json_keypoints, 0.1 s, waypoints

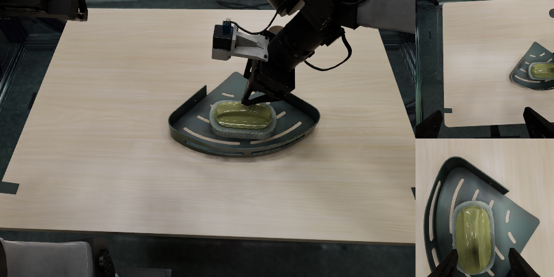R 349 84 95, 5 47 -88, 100 -8 2, 61. L 278 353 308, 48 1 -88, -2 -100 -2, 95. Camera -47 131 555, 52 4 -85, 5 -100 -2
{"right": {"points": [342.3, 28.1, 200.9, 308.4, 87.6, 94.5, 388.6, 81.2, 95.8]}, "left": {"points": [220.5, 351.7, 413.2, 277.1, 295.6, 306.7, 279.1, 410.2, 309.1]}}

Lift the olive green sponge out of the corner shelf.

{"right": {"points": [339.6, 30.8, 181.1, 301.9, 89.6, 75.8, 381.1, 85.1, 74.8]}}
